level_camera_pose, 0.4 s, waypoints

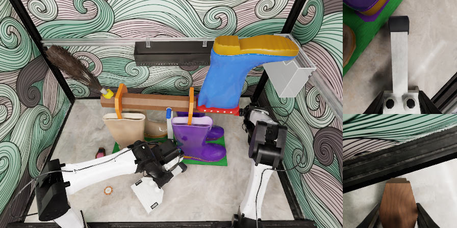R 438 872 521, 48 87 -14, -30 1 -96, 49. L -42 764 315, 20 97 16, 61 1 -80, 48. Camera 888, -1 77 64, 100 1 0
R610718380548587486470501404049 L490691329520597516561501420048

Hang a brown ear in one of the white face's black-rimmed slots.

R610715380547587486471501404044 L490691329520597516560501420049
